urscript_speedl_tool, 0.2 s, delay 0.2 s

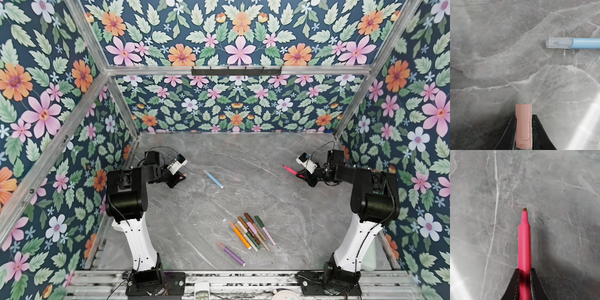R 349 864 556, -56 69 46, 64 2 77, 14. L -215 881 557, 55 72 41, 65 -7 -76, 14. Camera 903, -1 77 64, 100 1 0

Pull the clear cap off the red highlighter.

speedl(in_tool([-0.018, 0.000, 0.020, 0.00, 0.00, 0.00]), a=5) # right
rq_move(255) # right
speedl(in_tool([-0.017, 0.003, 0.022, -0.02, -0.01, -0.01]), a=5) # left
rq_move(255) # left
